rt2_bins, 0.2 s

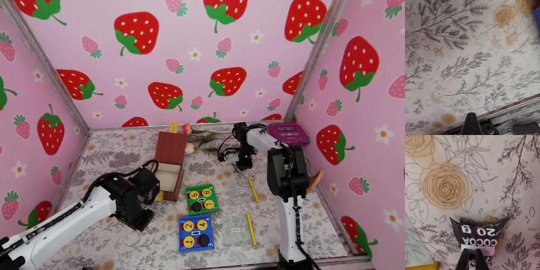R 428 -241 25, 0 1 -100, 99 -14 0, 9. L 173 174 113, -2 1 -100, -51 -86 0, 0. Camera -75 -23 810, 68 -5 -73, -7 -100 0

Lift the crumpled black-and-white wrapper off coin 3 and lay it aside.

0 128 127 132 128 128 128 153 128 128 128 128 128 128 255
